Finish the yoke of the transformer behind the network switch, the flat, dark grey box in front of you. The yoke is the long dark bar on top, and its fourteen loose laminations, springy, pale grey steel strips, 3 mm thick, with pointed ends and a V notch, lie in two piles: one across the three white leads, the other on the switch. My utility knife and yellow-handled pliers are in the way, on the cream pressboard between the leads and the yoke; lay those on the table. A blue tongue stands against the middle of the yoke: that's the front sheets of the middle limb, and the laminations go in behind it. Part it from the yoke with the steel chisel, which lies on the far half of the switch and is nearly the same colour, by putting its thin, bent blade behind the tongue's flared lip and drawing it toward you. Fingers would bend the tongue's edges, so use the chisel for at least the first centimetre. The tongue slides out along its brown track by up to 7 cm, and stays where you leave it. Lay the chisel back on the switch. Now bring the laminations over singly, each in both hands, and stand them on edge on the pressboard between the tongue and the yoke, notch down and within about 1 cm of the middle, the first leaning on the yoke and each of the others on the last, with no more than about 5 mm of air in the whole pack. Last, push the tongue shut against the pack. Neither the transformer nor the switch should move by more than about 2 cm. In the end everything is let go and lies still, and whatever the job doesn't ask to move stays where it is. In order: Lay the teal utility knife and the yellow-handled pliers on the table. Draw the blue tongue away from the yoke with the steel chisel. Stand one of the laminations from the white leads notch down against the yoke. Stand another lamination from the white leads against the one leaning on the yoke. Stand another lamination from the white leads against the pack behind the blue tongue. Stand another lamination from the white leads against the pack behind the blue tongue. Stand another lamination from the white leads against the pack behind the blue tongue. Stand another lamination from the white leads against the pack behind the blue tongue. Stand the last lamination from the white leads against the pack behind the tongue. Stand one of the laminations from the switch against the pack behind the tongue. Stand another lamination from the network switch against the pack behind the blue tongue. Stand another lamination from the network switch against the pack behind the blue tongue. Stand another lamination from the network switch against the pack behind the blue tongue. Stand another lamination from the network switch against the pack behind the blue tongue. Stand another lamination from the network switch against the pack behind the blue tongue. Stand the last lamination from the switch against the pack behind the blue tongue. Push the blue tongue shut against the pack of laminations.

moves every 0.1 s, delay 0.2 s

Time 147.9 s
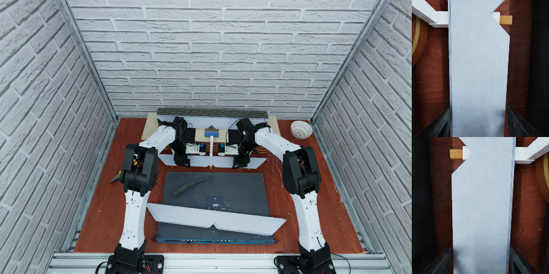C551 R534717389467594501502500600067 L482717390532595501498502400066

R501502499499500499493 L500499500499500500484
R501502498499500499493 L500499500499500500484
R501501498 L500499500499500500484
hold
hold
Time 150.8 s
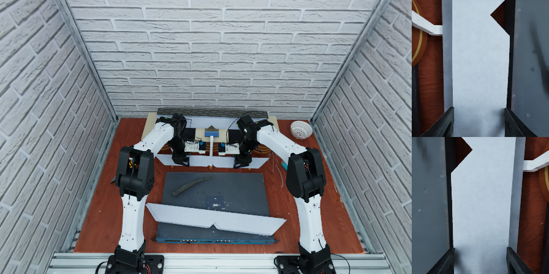C551 R534706383467595499501501600059 L482705384533595499499500400059

R500503500 L500503502
R500503500 L499503502
R500503500 L500503502
R500503500 L500503502
R500503500 L500503502
R500503500 L500503502
R500503500 L500503502
R500503500 L500503501
R500503500 L500503501
R500490502507501500490 L499491502507501500490
R499478503515501499490 L499480504515501500490
R498468504522501499490 L498470505522501500490
R498457509528501500490 L498457510529500499490
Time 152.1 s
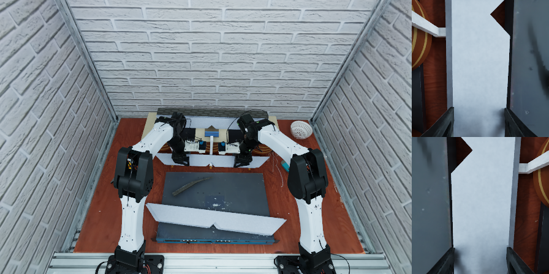C551 R534706382469595503502498600059 L482706383532595503498504400059

R499456514532500501490 L499456514532500499490
R500462516532500500490 L500463516532500499490
R500470516532500499490 L500470516532500499490
R500472516532500499490 L499473517532500500490
R500470517533500499490 L499471518533499500490
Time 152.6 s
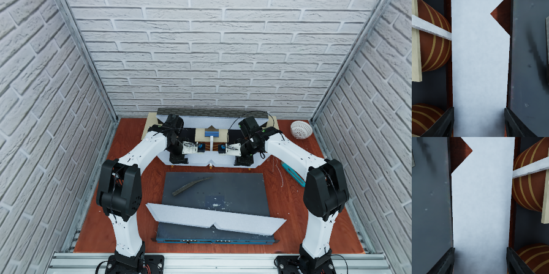C551 R533696381470590532501467594059 L481696383533589532498534406059

R501465518534500500490 L500467520534499500490
R501462519535500500490 L500464521535500500490
R500461519535500500490 L499462521535500499490
R500459520535500499490 L499461521536500500490
R500458520536500499490 L499460522536500500490
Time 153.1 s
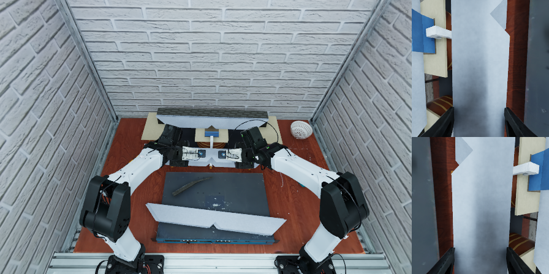C551 R534691382470576558501440580059 L481691384534575557498561421059

R501456521536500499490 L500458523537499500490
R502454522536500499490 L499456524537499500490
R501450525537500499490 L499453528537499500490
R500447528537500499490 L499449530538499500490
R501446536536500499490 L500448539536500500490
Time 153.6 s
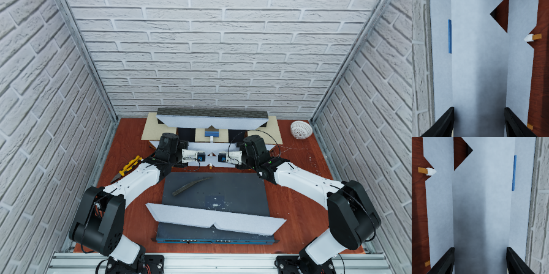C551 R534685387471554579500417556059 L482684389534552578499583445059

R501447543533500499490 L500451546534499500490
R501456542528500499490 L500459545528500500490
R501464546522500500490 L500466548522500500490
R500464548518499500490 L499466551519500500490
R500466552516498500490 L500468554516500500490
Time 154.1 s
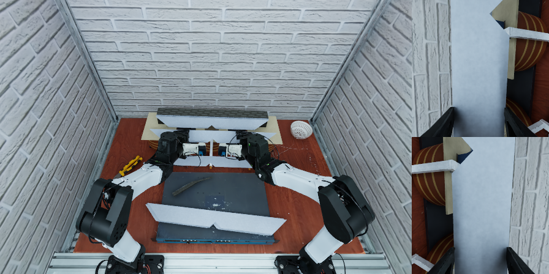C551 R534678401472533590500406535059 L482677402533532589500594467059

R499471538513498500490 L499473540513501500490
R499481535510498500490 L499483537511501500490
R498488536509498500490 L499491539509501500490
R499491541509498500490 L500494544509501500490
R500503533508498500490 L499506535508501500490
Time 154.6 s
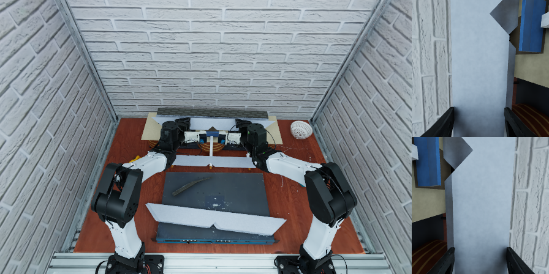C551 R535677416473528592500404529059 L482676418532527591500596472059

R499508521508498501490 L498511523508502500490
R498507514509498500490 L498510516509501500490
R498504511509498500490 L498508514509501500490
R499502510509498500490 L498505512509501500490
R499500508509498500490 L498503510509501500490
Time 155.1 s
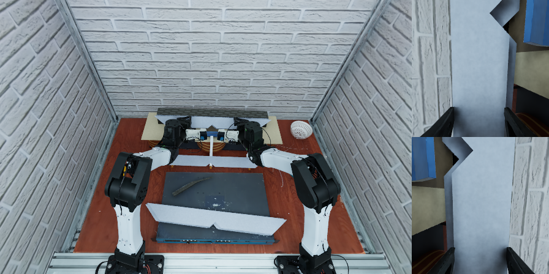C551 R535687423473529592500405530059 L483686424532527591499596472059

R498499506508498500490 L498502509508501500490
R498498505507498500490 L498502508508501500490
R498495504507498500490 L497499506507501499490
R498495505507498500490 L498499507507502500490
R499497505507498500490 L498500507507502500490
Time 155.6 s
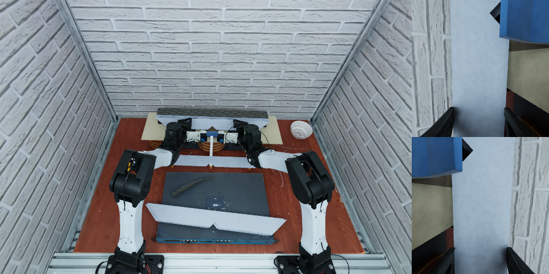C551 R535690424473527592500404528059 L483689426532525591499596473059

R499498506506498500490 L498502508506502500490
R499498507506498500490 L499502509506502500490
R499496506506498500490 L499499507506502500490
R499496505505498500490 L499499507505502500490
R500496504505498500490 L499499506505502500490
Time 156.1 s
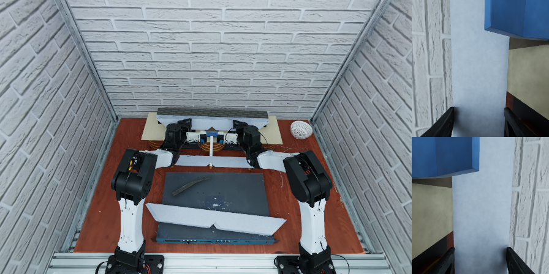C551 R535692425472525593500404526059 L482690426532524592500597475059

R500496504504498500490 L499499506504502500490
R500496504504499500490 L499499505504501500490
R500496504504499500490 L499499505504501500490
R499496503503499500490 L499498505503501500490
R499496502 L499498504
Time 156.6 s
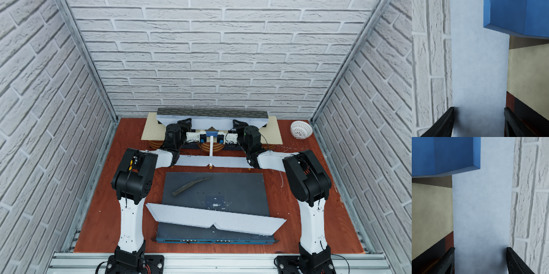C551 R535692426472523593499403524059 L483690427533521592500597477059

R499496501 L499498503
R499496501 L499499501
R499497501
R499497501
R499496501
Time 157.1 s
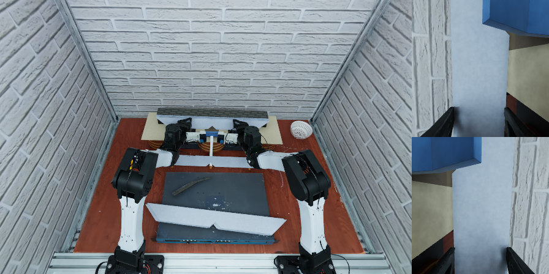C551 R535691426471523593499403523059 L483690428534521592500598478059

R500497501
R500497501
R499497500
R500497500
R500497500
R500497500
R500497500
R500497500501500500530 L500499500501500501530
R500498500501500500530 L500499500501500501530
R500498500501500501522 L501500500499500498522
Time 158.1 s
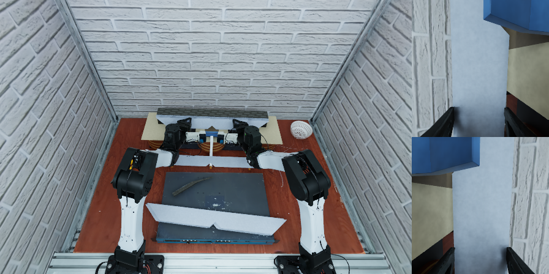C551 R535691426471523593499403524065 L482690428534520592497598480065

R498496500 L502502499497500495500
R497496499 L502503499496500494500
R498496499 L502503499496500494500
R498491486499500502500 L502498485494500495500
R498487472496500502500 L501493471492500496500
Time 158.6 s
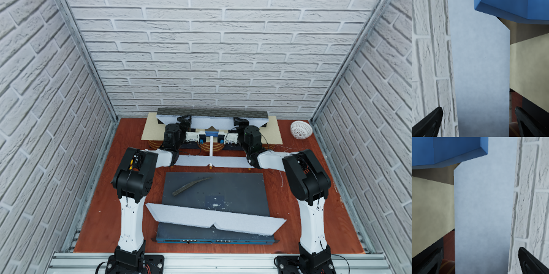C551 R535692426471524593498403524087 L482690428533519592496598482087

R499483465488500502500 L500488463485500498500
R497476463482500502500 L501475463481500499500
R496478466477500503500 L503470467478500499500
R497490466472500502500 L504480466474501500500
R497504465469500501500 L505495465470501500500
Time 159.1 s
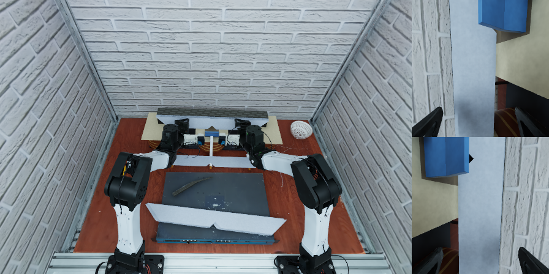C551 R536685417471534590500406535087 L480686419532533589499594465087

R498514462467500501500 L504506461468502501500
R497520459466499501500 L504512458467502501500
R497519458466499501500 L505512456467503500500
R496516457467499502500 L506509456468503499500
R496515457467499502500 L506507456469503499500
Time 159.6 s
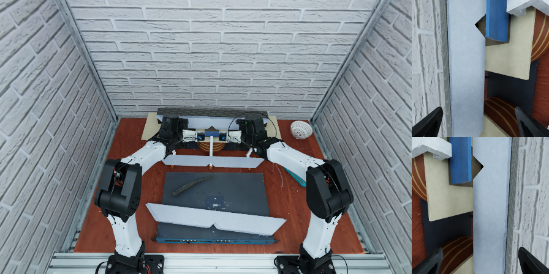C551 R536686409473561574501423564087 L479687411530561573499577436087

R496519456466499502500 L506509456469503499500
R496524456465498502500 L506514455468503499500
R496533458464498501500 L506522457466503499500
R498542458462499501500 L506530457464503499500
R501546462462499501491 L505535461464502499490
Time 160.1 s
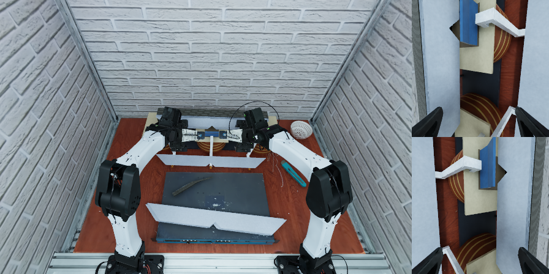C551 R534686399470581549503449586087 L480688401531582549499551414087

R502546465463499501491 L505536463464502499490
R502547473466499501486 L506538470467502499486
R503546479469499502491 L505537476470502498492
R502543481473499502495 L503533479474501498495
R501531481478499502500 L502522481480501497500
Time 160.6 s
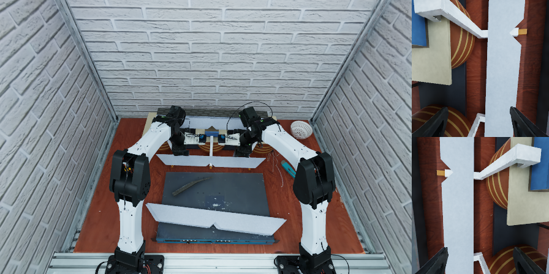C551 R534701395469593520502480598071 L481703396530594518498519402070

R500524481484499501500 L502515482485501497500
R499519482487498501500 L503510483489501497500
R499518485489499501500 L504510485491501497500
R499521486490499501500 L503510487492501497500
R499520486490499501500 L503511487492501497500
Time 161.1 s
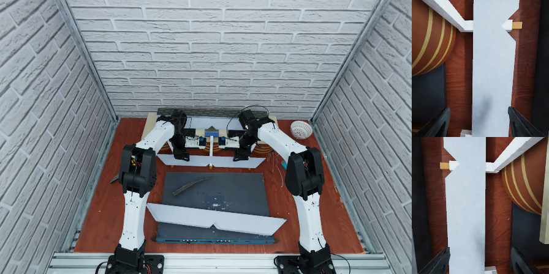C551 R534707394468594510503490599071 L481710395530595508498509400070

R500519487491499501500 L503512488492501497500
R500519487491499501500 L503512487492501497500
R501521487491499501500 L503512488493501498500
R501520486491499500500 L503509488493501498500
R501518485492499500500 L503507487494501498500
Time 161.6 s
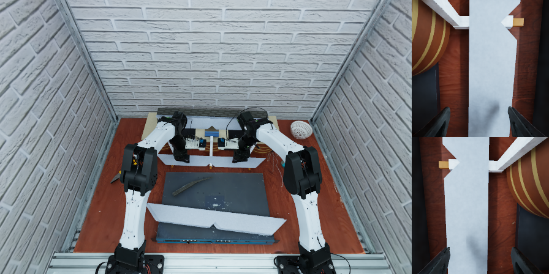C551 R534711394467594508503492600071 L481713395530595506498507400070

R501516485492499500500 L503506487494501498500
R501515484492498500500 L503505487494501497500
R501513485492498500500 L503504486493501498500
R501513484492499500500 L502504485493501498500
R501512485492499500500 L502504487494501498500
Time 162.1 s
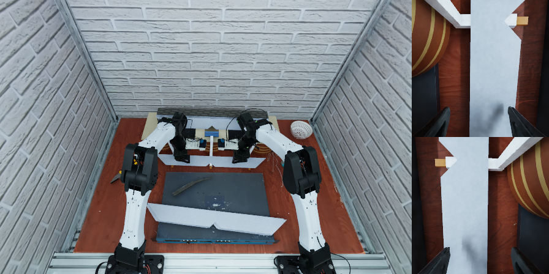C551 R534712394467594507503493600071 L482714395531595506498506400070

R501510488493499500500 L501504489495501499500
R501505493496499500500 L501502492496501499500
R501501497 L500500496
R500497500
R500497501
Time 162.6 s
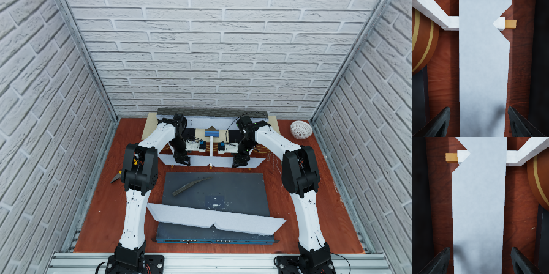C551 R534716390467594500502500600071 L482715391532595500498501400070

R500497501 L500499502
R500497501 L500498503
R500497502 L500498503
R500497501 L500498503
R500497501 L500498503
R500497501 L500498503
R500497501 L500499502
R500497501
